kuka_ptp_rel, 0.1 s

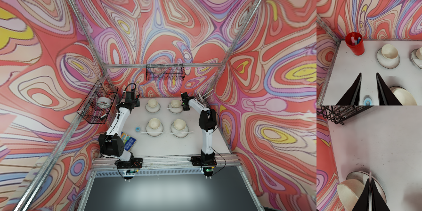R joints 12 126 107 -52 18 102, 505 -250 81, 37 -23 -90, -93 0 -38, 4. L joints -7 88 84 -36 -6 -5, 447 271 264, 77 1 -64, 1 -100 0, 30. Camera -125 76 882, 64 -2 -76, -3 -100 0

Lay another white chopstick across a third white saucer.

R: PTP_REL {A1 -0.11, A2 1.51, A3 1.04, A4 0.20, A5 0.01, A6 -0.24}
R: GRIP(0.0)
L: GRIP(30.4)
